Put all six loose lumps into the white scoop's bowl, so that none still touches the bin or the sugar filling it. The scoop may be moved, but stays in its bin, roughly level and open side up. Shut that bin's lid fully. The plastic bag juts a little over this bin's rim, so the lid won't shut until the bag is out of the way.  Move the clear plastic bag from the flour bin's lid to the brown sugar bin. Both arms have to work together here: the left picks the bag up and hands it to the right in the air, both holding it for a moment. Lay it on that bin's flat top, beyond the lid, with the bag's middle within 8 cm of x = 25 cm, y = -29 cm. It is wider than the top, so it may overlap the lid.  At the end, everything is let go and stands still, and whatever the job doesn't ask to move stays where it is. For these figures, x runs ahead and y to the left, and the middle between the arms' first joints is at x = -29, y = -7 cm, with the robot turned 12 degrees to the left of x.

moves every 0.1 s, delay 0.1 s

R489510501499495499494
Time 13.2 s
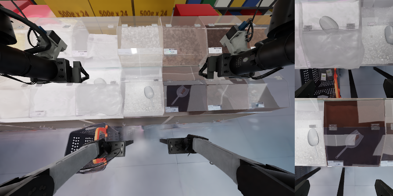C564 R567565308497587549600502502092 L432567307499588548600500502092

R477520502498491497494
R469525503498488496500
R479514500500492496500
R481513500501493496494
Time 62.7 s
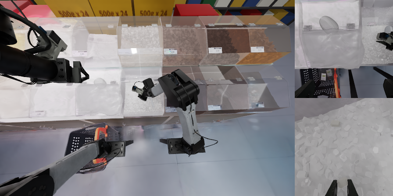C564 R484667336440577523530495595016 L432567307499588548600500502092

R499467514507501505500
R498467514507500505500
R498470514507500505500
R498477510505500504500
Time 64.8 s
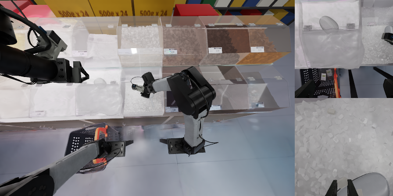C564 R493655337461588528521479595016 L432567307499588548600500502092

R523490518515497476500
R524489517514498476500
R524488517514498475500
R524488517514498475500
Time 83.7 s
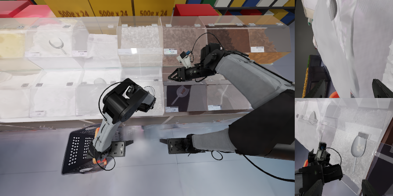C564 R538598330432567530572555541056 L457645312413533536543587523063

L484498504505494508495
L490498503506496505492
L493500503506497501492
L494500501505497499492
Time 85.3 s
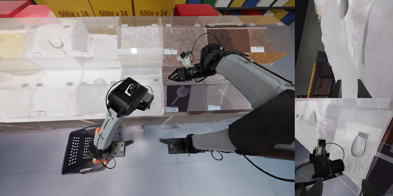C564 R538598330432567529572556541056 L452644313408524532533589530019

L500500499500500500492
L500500499499499500493
L500500499499499499493
L500501499499499499495
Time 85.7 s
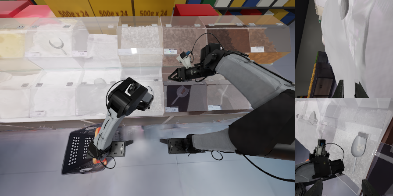C564 R538598330432567529572556541056 L452644313408523532533589530015

L500501499499499499495
L500498499499499500506
L500495499
L500489499
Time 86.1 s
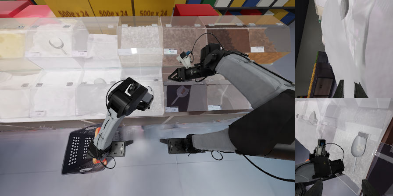C564 R538598330432567529572556541056 L452644313408523532533589530014

L500484499
L500476500
L501469502
L502474502502501498500
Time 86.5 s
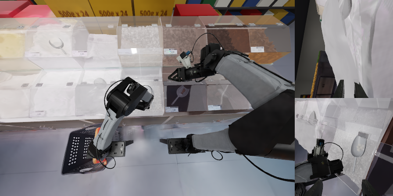C564 R538598330432567529572556541056 L452640312408523531532590528014

L502484502
L501491501
L501494501
L501494501
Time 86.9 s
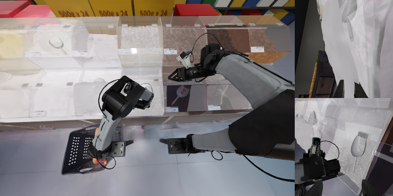C564 R538598330432567529573555541056 L452637313408524531533590529014

L501494501
L502494502
L502495502
L501497501
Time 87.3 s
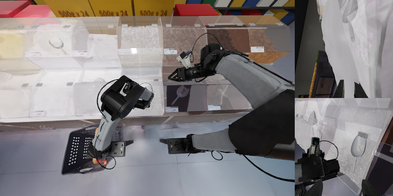C564 R538598330432567529573555541056 L452636313408524531534590529014

hold
hold
R501498502499501503505 L505485501500506501500
R502496503497503506505 L508470501500511502500
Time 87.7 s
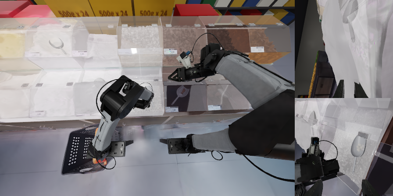C564 R538598330432567530573556540058 L452635313408524532534590529014

R503495505496504509500 L512459503500515502500
R500495505497503509500 L512470504500513502500
R498494506497502510500 L514472504498514503500
R498493507496503511500 L515471503497516505500
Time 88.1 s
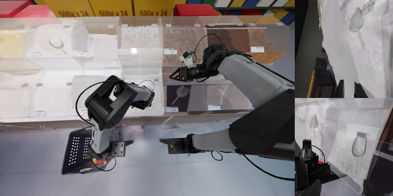C564 R540597330430565531572560536060 L454624313412524542537589527014

R500493508495504513500 L519463503496519505500
R500491509495504514500 L523459504496520505500
R500490510495504514500 L525460505495520506500
R499488510496504514500 L525462504494520508500
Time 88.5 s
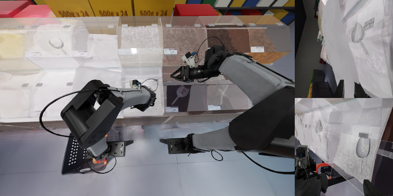C564 R541597330426560531567568529060 L459612314421525556542588521014

R500486511497504514500 L527464504492520509500
R500485512497504515500 L529465504491520510500
R501486513497504514500 L528468503491519511500
R501485513497504515505 L529469503491520512500
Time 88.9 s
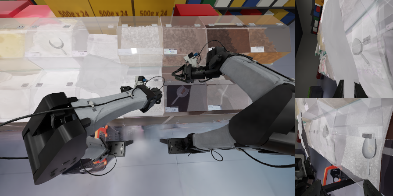C564 R542596331422553532560577521060 L468600315433526570545589511014

R502484514497505515505 L531469504491522512500
R501485513498504514500 L526475502490519513500
R502485512497504515500 L525477501489521517500
R502486512495505517500 L529481503489524516500
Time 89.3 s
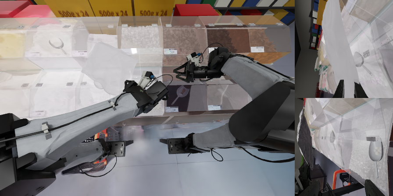C564 R543593333418545535552584514064 L477588317447525581545589501014

R503486513494506518500 L528481502489527517500
R503487511492506520500 L526483501489529519500
R502490507489506521500 L524491501490530520500
R502491505488506522500 L524496502491531520500
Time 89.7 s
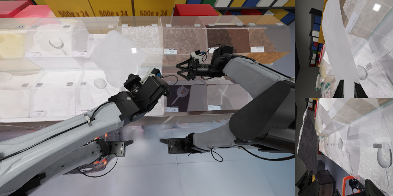C564 R545589338416534541541591510064 L484578319467524591540591491014

R501490505487506522506 L522501502493531519500
R501487503487506522506 L520503503495531518500
R499487499488503517500 L515506504496531516500
R498488494489501513500 L513507504497531515500
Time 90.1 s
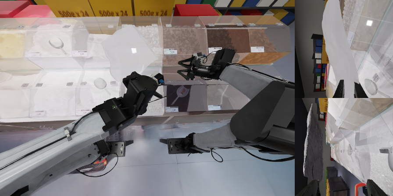C564 R547588341414522547524597499069 L487575319493523597522595479014

R497491496494499508500 L513509503498532513500
R498492497498498505500 L513511503499533512500
R498492498501498503500 L513513502499534511500
R498493498502498502500 L513514500500534510500
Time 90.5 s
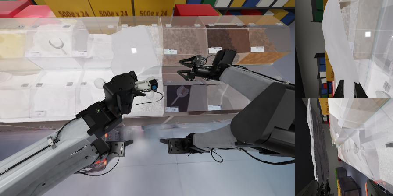C564 R546587340413520546518598492069 L485576320511523597508597476014

R499494499 L512515499501535509500
R499495499 L512516497501536508500
R499496500 L511516496500535508500
R500497500 L513514494500534507500
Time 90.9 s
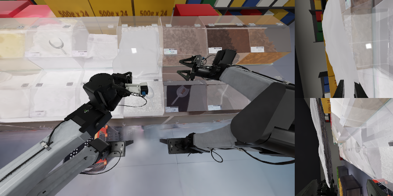C564 R546586340412518545517598493069 L482580322533525591494597476014

L514512493501530505500
L514512492500526504500
L512513493499523503500
L509513495499521503500
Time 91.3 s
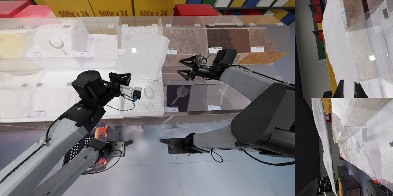C564 R546586340412518545517598494069 L481581321552525582484597480014

L507515496498520503500
L507513496498518502500
L508510496498514501500
L509505497498510500500
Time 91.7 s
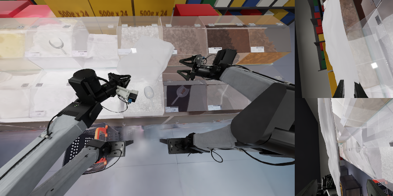C564 R546586340412518545517598494069 L481584321562527574478596483014

L507504499498507499500
L505503501498505499500
L504503502498504499500
L504500502
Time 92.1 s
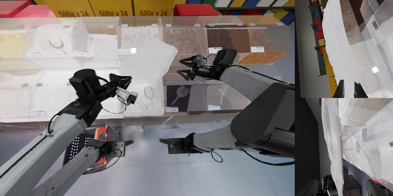C564 R546586340412518545517598494069 L482586320565529570477596482014

L502497501
L501495502
L500494502
L500496502
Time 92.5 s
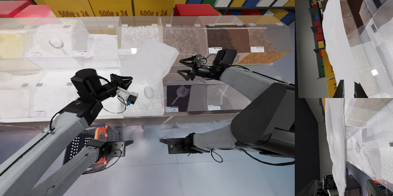C564 R546586340412518545517598494069 L483586320567529568477596482014

hold
hold
hold
R490499506
R481499510501500498500
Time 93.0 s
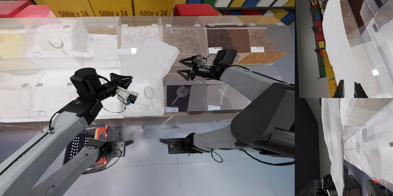C564 R546585341413517546518598497069 L483585320567528568477596483014

R481503507497501499500
R479510505492501501500
R482513505492502501500
R482515504492502501500
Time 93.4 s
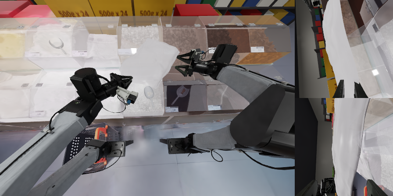C564 R541581344413517546520598503070 L483585320567528568477596483014

R483516503491502501500
R488516502492502501500
R489516502493502501500
R489517502493501501500
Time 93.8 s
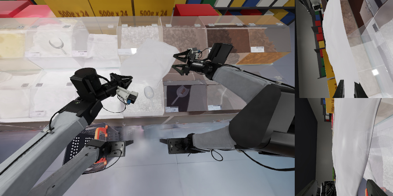C564 R538581346413517546520598502070 L483586320567528568477596483014

R488518502493501501500
R489519502493501501500
R490520502492501501495
R491521501492501501495
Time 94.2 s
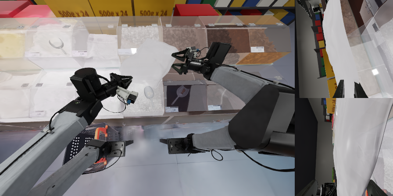C564 R535581346413517546520598502069 L483586320567528569477596482014

R493521501492501500492
R494521500493501500492
R495521500493501501492
R495520500494500501492
